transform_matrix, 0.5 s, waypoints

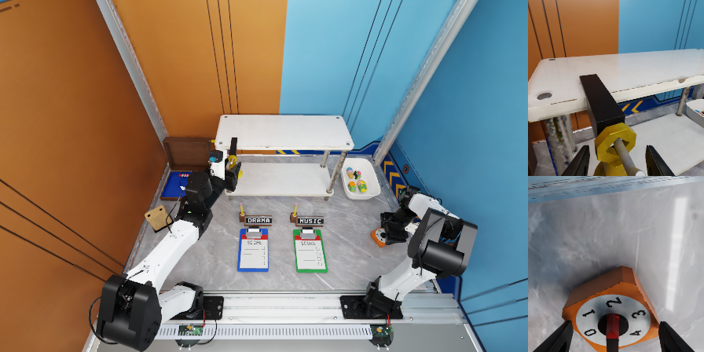R 251 -436 41, 0 0 -100, -99 12 0, 72. L 383 174 319, 91 -40 -1, -40 -91 1, 47. Camera -143 75 863, 65 -1 -76, -1 -100 1
right matrix: -0.120 -0.993 -0.004 0.251 -0.993 0.120 -0.002 -0.436 0.003 0.004 -1.000 0.041; gripper: 0.072
left matrix: 0.011 -0.404 0.915 0.383 0.002 -0.915 -0.404 0.174 1.000 0.006 -0.009 0.319; gripper: 0.047

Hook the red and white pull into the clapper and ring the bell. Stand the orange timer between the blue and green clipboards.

right matrix: 0.032 -0.999 0.010 0.252 -0.999 -0.032 -0.004 -0.436 0.005 -0.010 -1.000 0.075; gripper: 0.090
left matrix: 0.034 -0.407 0.913 0.336 -0.008 -0.913 -0.407 0.196 0.999 0.006 -0.035 0.315; gripper: 0.048
